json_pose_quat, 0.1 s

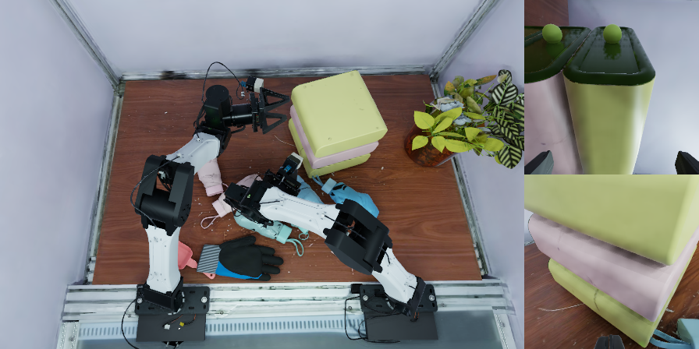R 341 -36 123, 79 -54 -28, -58 -81 -6, 0. L 482 -4 198, 14 -99 -3, 2 -3 100, 84. Camera 15 45 927, 35 1 -93, -1 -100 -2
{"right": {"position": [0.341, -0.036, 0.123], "rotation": [0.160, 0.757, -0.260, 0.577], "gripper": 0.000}, "left": {"position": [0.482, -0.004, 0.198], "rotation": [0.696, 0.715, 0.056, 0.044], "gripper": 0.084}}

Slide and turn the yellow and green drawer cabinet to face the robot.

{"right": {"position": [0.336, -0.044, 0.135], "rotation": [0.194, 0.743, -0.232, 0.596]}, "left": {"position": [0.480, -0.008, 0.203], "rotation": [0.703, 0.709, 0.043, 0.028], "gripper": 0.083}}
